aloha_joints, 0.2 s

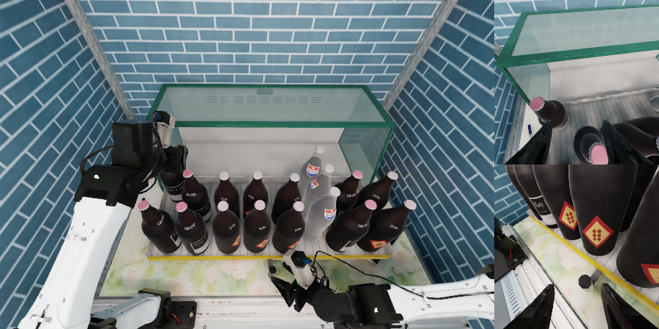R joints 92 47 18 -5 34 35, 88 -45 138, 55 69 -46, 70 -69 -20, 55. L joints -8 71 87 -49 0 0, 351 255 371, 83 -13 -54, -15 -99 0, 59. Camera -61 61 798, 65 -2 -76, -1 -100 1
[-0.141, 1.246, 1.523, -0.853, 0.006, 0.004, 0.65, 1.612, 0.814, 0.310, -0.090, 0.597, 0.610, 0.60]

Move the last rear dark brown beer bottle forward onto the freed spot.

[-0.061, 1.298, 1.572, -0.935, 0.012, 0.010, 0.65, 1.612, 0.814, 0.310, -0.090, 0.597, 0.610, 0.60]
